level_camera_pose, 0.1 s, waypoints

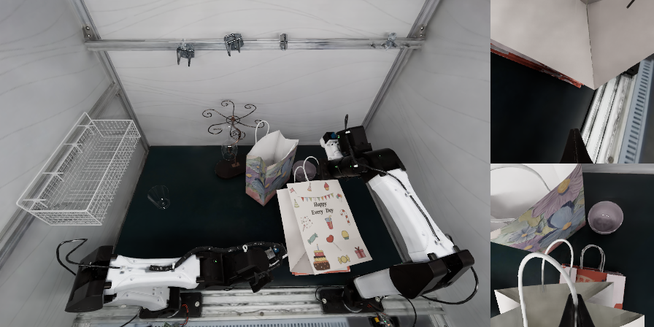R 259 585 470, -24 81 53, 97 16 20, 3. L 85 735 201, 66 70 27, 41 -3 -91, 0. Camera 890, 0 76 65, 100 -1 0
R565646367476581553597516520003 L521684300566570527541497409000

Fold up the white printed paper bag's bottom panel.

R570661372494591540600503509000 L531689295562571535549500413001
